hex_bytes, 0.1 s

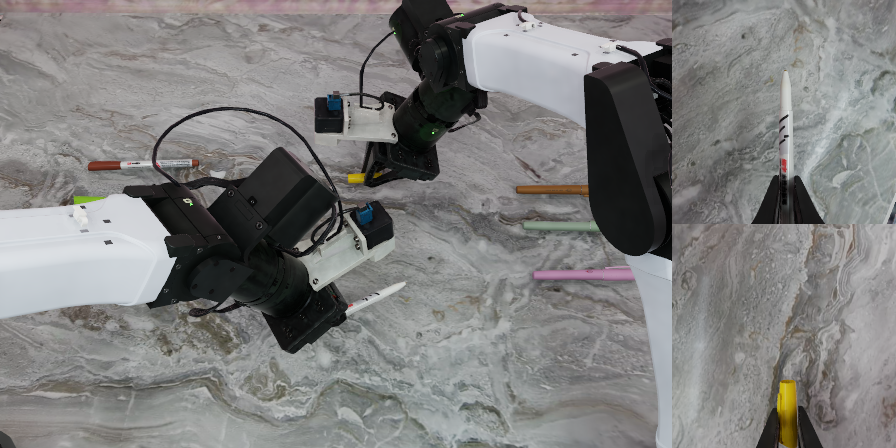R 38 679 511, -48 88 -1, -5 -2 100, 12. L -9 647 310, 47 87 14, 47 -12 -88, 9. Camera 724, -1 84 54, 100 1 0

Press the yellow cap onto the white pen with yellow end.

7F17C67F580281C72DFFF7D17687EC785816748FFF
